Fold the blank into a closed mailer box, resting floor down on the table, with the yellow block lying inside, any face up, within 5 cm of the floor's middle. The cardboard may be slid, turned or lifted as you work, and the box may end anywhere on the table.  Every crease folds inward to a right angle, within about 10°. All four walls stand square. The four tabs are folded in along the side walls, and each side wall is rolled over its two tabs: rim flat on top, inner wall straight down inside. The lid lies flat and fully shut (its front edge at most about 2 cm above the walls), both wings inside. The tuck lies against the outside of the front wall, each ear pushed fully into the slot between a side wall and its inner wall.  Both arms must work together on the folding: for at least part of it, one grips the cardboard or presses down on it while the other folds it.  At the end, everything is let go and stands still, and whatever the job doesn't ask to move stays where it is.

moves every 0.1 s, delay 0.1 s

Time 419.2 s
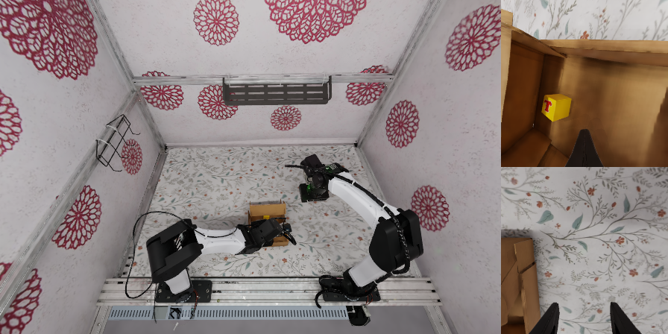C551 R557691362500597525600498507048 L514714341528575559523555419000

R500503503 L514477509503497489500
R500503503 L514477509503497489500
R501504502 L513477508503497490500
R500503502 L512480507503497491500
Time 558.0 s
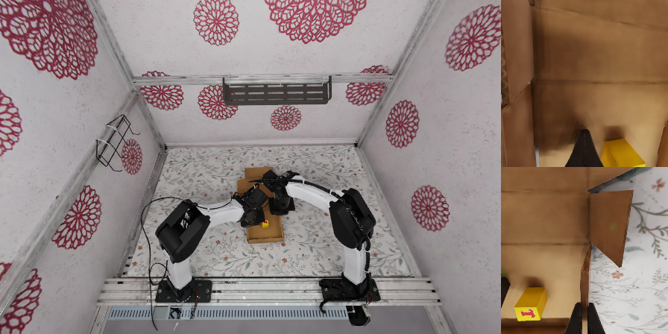C551 R528711353502600503600498507006 L504722351524594524596473510000

R503495501 L499505499
R502495501 L499505499
R502495501 L499505500
R503495501 L499505500
R503495501 L499505500
R503495501 L499505500
R502495501 L499505500
R502495501 L499505500
R502495500 L499505500
R502495500 L499505500
R502495500 L500505499
R502495501 L500505500
R501497500500499504500 L499505500
R499499500500499508500 L499505500
R499498500500499511500 L499505500
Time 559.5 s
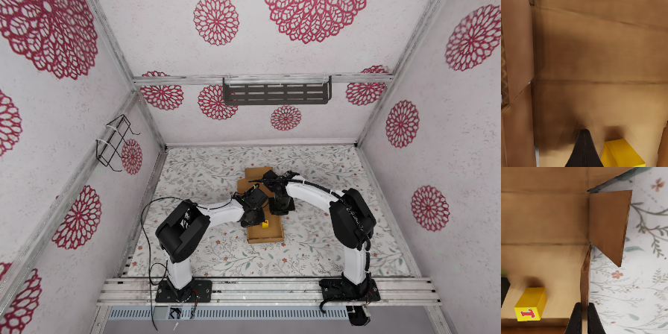C551 R528711353501600503600499506007 L504722351524594524596473510000

R498498500499499513500 L499505500
R497498500499498516500 L499505500
R495498500499498518500 L499505500
R494498499498498519500 L499505500
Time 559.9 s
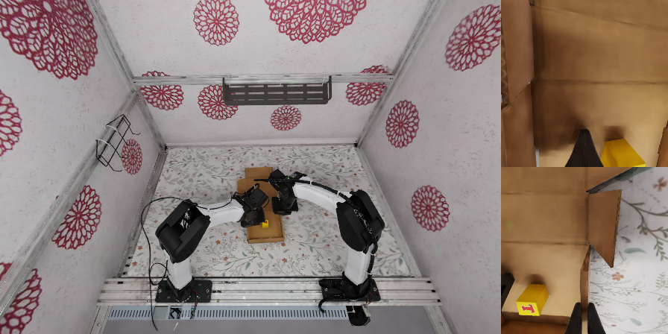C551 R529711353491600503599509506007 L504722351524594524596473510000

R492498499498498519500 L499505499
R491498498498498520500 L499505499
R489497498498498522500 L499505500
R487497498497498522500 L499505500
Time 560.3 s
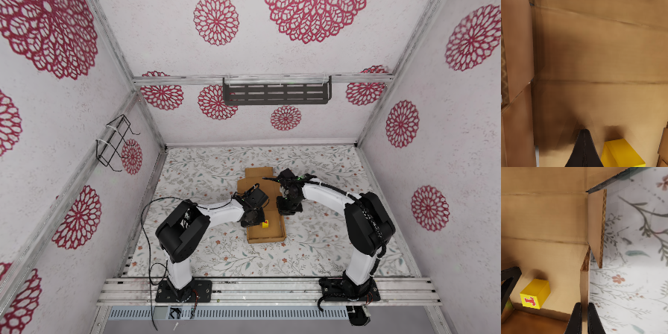C551 R531711353476597502597523506007 L504722351524594524596473510000

R486496498497498523500 L499505500
R485496499497498522500 L499505500
R484496499498498523500 L499505499
R482495499498498523500 L499505499
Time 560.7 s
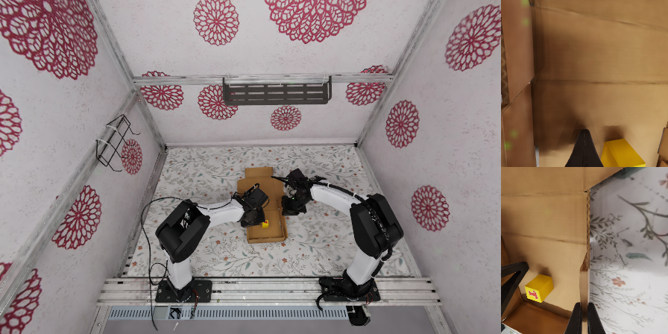C551 R532711353463593501593537505007 L504722351524594524596473510000

R481495499498498523500 L500505500
R479494499498498519500 L499505499
R478494499498498516500 L499505499
R478494499499498513500 L500505499
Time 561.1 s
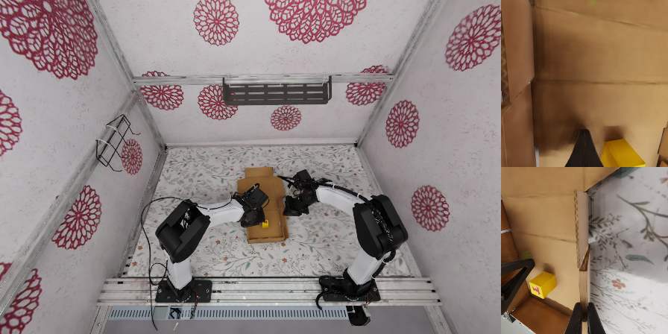C551 R533711354454589501589546504007 L504722351524594524596473510000

R478494498499497513500 L500505499
R478494498499497513500 L500505499
R478494498499497513500 L500505499
R478494498499497512500 L500505499
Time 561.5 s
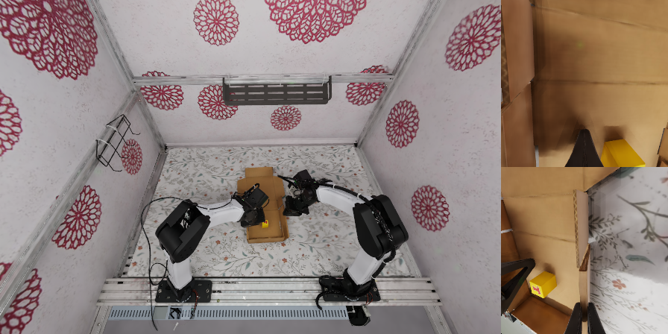C551 R533711354453588501588547503007 L504722351523594524596473510000

R478494498499497512500 L500505499
R478494498499497512500 L500505499
R478494498499497512500 L500505499
R478494499499497512500 L500505499
R478494498499497512500 L500505499
R478494498499497512500 L500505499
R500500500500500500500 L500505499
L500505499
L500505499
L500505499
R497499500500500501514 L500506499
R495499499 L500508499
R494499499500500501496 L500509499
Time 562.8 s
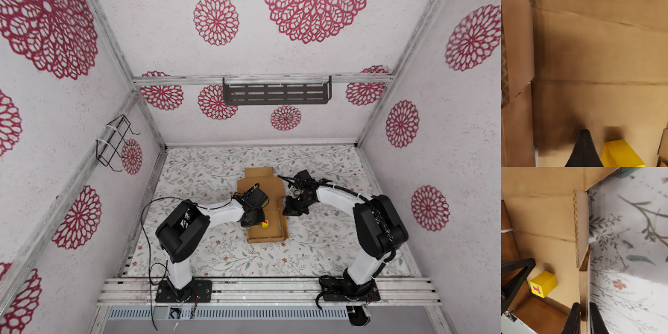C551 R533711353453588501588547503015 L504722351523594525596473510000

R493498500500500501494 L500511498
R493498501500501501495 L499511498
R493498502 L499510497
R493497503 L498511497
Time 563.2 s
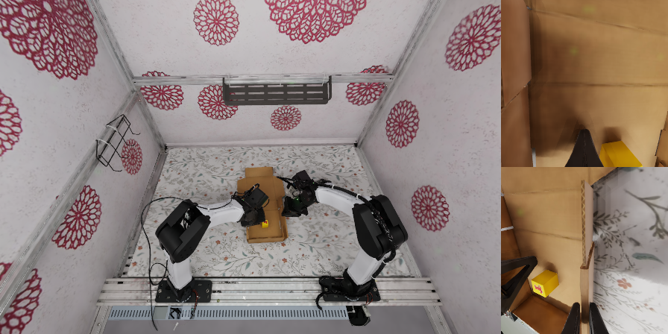C551 R532711353453588500588547503009 L504722351524594526596472510000

R492497503 L498510496
R491497503 L498510496
R491497503 L498510496
R490497503 L498510496
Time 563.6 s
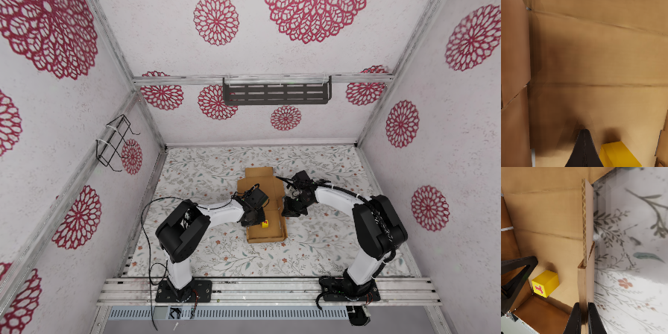C551 R532711353453588500588547503008 L504722352525593526596472510000

R489497503 L498511496
R489496503 L498510496
R490497503 L498510496
R490497503 L498510496
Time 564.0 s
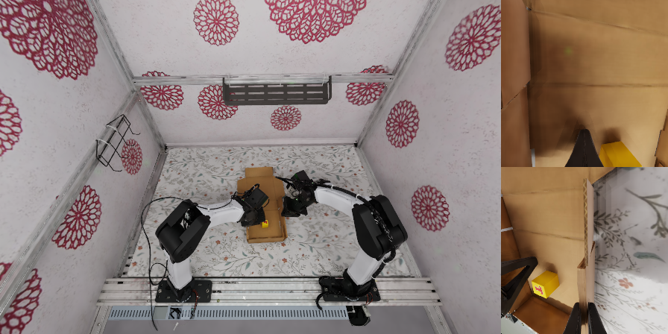C551 R531711353454589501589546503008 L504722352525593526596472510000

R490496503 L498511496
R490497503 L498511496
R490497503 L498510496
R490496503 L498510496
R490497503 L498510496
R490496503 L498510496
R490497503 L498510496
R490497503 L497510496
R490497503 L497511496
R490497503 L498511496
R492497502501499502514 L498510496
R494498501501499502514 L497511496
R497498501501499502508 L498510496
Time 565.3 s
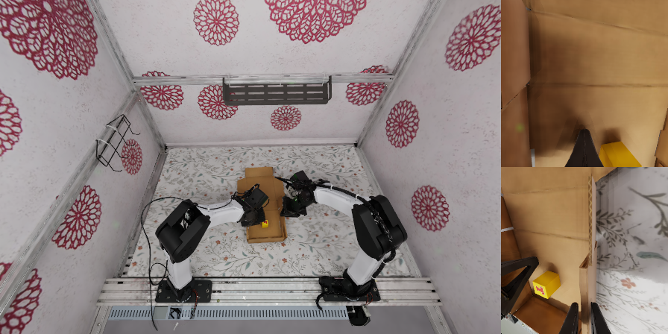C551 R530711352454589501589546503017 L504722352525593526596472510000

R502499502 L498510496
R504494503501500499500 L498510496
R505489503501499495500 L497511496
R506483504501499492500 L497511496
R507478507502499490500 L498510496
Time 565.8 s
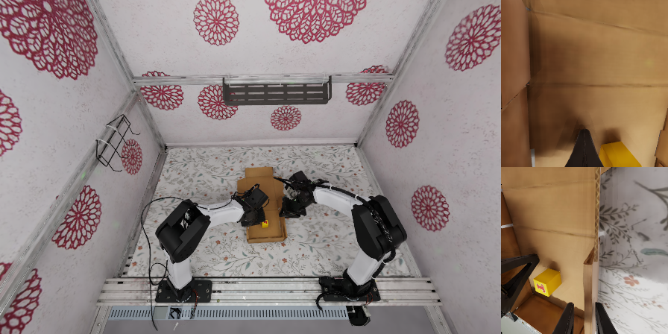C551 R530710352455590500589545503021 L504722352525593526596472510000

R508479505502498489500 L498510496
R510482503501498487500 L497511496
R510489500500498489500 L497510496
R510495500500499492500 L497510496
